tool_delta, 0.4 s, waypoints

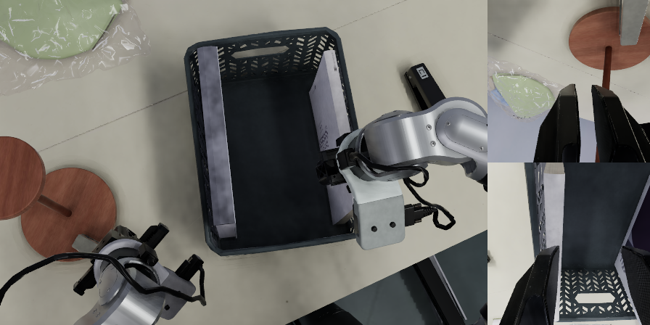R 117 639 159, -10 99 10, -97 -8 -22, 43. L -154 674 84, -27 86 42, -65 16 -74, 10. Camera 833, 0 97 26, 100 0 0

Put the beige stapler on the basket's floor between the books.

R479434504494481496529 L540535543470502486562
